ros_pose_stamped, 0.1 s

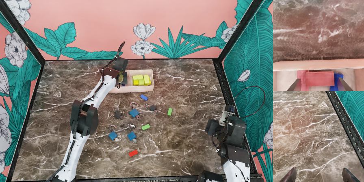R 257 -384 138, 71 -23 -67, -30 -95 0, 68. L 579 85 32, 51 1 -86, 1 -100 -1, 53. Camera -10 3 920, 49 -2 -87, -3 -100 0
right_pose: {position: {x: 0.2570, y: -0.3841, z: 0.1378}, orientation: {x: 0.903, y: -0.139, z: 0.402, w: 0.063}}
right_gripper: {position: 0.0683}
left_pose: {position: {x: 0.5794, y: 0.0853, z: 0.0323}, orientation: {x: -0.964, y: -0.003, z: -0.265, w: 0.006}}
left_gripper: {position: 0.0531}

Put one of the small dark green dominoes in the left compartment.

right_pose: {position: {x: 0.2569, y: -0.3841, z: 0.1377}, orientation: {x: 0.903, y: -0.139, z: 0.402, w: 0.064}}
left_pose: {position: {x: 0.5656, y: 0.0813, z: 0.0807}, orientation: {x: -0.961, y: 0.005, z: -0.278, w: -0.003}}
left_gripper: {position: 0.0529}
